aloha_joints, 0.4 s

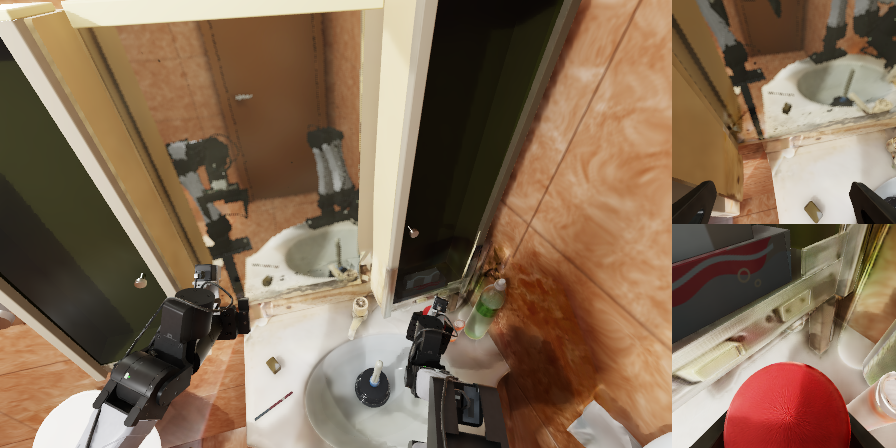R joints -11 83 19 37 16 7, 347 -336 84, 79 -42 -45, -47 -88 0, 60. L joints -23 53 67 -48 -19 -13, 280 176 316, 84 1 -54, 0 -100 -1, 92. Camera -69 -60 895, 71 -1 -71, -3 -100 -1
[-0.404, 0.926, 1.164, -0.846, -0.333, -0.222, 1.00, -0.190, 1.451, 0.340, 0.649, 0.271, 0.122, 0.65]

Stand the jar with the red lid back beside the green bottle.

[-0.404, 0.926, 1.164, -0.846, -0.333, -0.222, 1.00, -0.499, 1.102, 0.191, 0.418, -0.062, -0.057, 0.57]
